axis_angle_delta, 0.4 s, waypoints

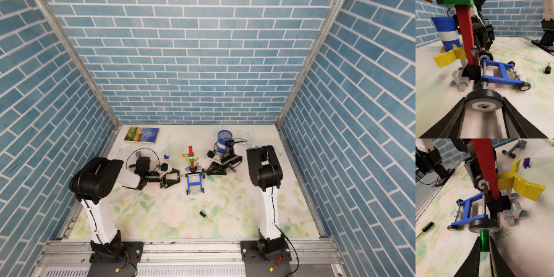R 347 -73 32, -26 84 -48, 94 12 -31, 15. L 323 92 31, 13 -96 -25, -99 -14 1, 56. Camera -53 -58 801, 64 -1 -77, -1 -100 1

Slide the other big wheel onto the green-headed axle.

right position: 0.0 0.0 -0.1; rotation: 0.63 0.31 -0.71 0.5; gripper: 1.3
left position: 0.0 -0.3 0.0; rotation: -0.71 0.13 -0.69 0.3; gripper: 5.3
